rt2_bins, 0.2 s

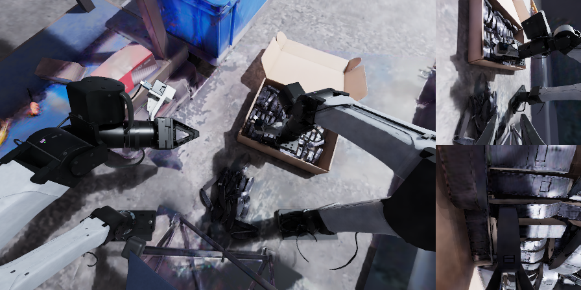R 263 -236 43, -9 -3 -100, 90 -42 -7, 15. L 228 60 241, 17 -86 -48, -28 -51 81, 26. Camera 87 -1 610, 29 -1 -96, -1 -100 0

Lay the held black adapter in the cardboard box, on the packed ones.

0 127 128 124 128 129 128 255 128 128 128 128 128 128 185
